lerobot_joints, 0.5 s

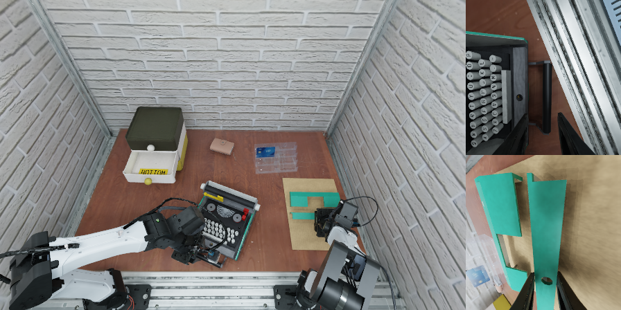R joints -31 72 23 -7 -19 65, 267 -405 32, 63 -1 -78, -78 1 -63, 25. L joints -60 76 49 -43 11 52, 113 44 91, -1 -39 -92, -92 37 -15, 39. Camera -124 -56 905, 63 -1 -78, 0 -100 1
{"right_j1.pos": -31.2, "right_j2.pos": 71.5, "right_j3.pos": 23.5, "right_j4.pos": -6.7, "right_j5.pos": -19.1, "right_j6.pos": 65.4, "right_grip.pos": 27, "left_j1.pos": -59.8, "left_j2.pos": 76.2, "left_j3.pos": 49.4, "left_j4.pos": -43.1, "left_j5.pos": 11.5, "left_j6.pos": 52.4, "left_grip.pos": 42}

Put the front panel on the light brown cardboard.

{"right_j1.pos": -31.9, "right_j2.pos": 72.6, "right_j3.pos": 23.7, "right_j4.pos": -4.7, "right_j5.pos": -19.9, "right_j6.pos": 65.0, "right_grip.pos": 10, "left_j1.pos": -59.8, "left_j2.pos": 76.2, "left_j3.pos": 49.4, "left_j4.pos": -43.1, "left_j5.pos": 11.5, "left_j6.pos": 52.4, "left_grip.pos": 41}
